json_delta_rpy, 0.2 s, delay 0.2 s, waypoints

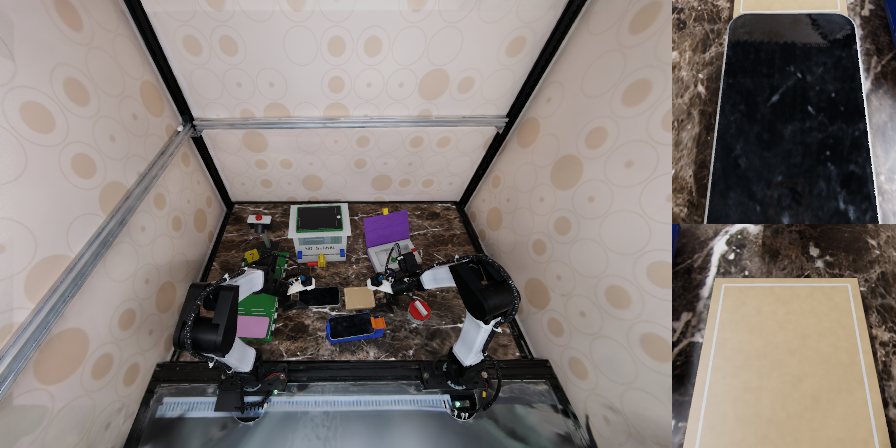R 253 -76 13, -5 81 -59, 100 6 -1, 94. L 240 166 48, 5 -70 -71, -100 -6 -2, 71. Camera -130 60 887, 64 -1 -76, -1 -100 0

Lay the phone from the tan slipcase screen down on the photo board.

{"right": {"position": {"x": -0.1, "y": 3.3, "z": 6.3}, "rotation": {"roll": 0.9, "pitch": -0.3, "yaw": 0.3}, "grip": 1.00}, "left": {"position": {"x": 7.4, "y": -12.0, "z": 27.2}, "rotation": {"roll": -2.4, "pitch": -15.9, "yaw": -4.1}, "grip": 0.64}}
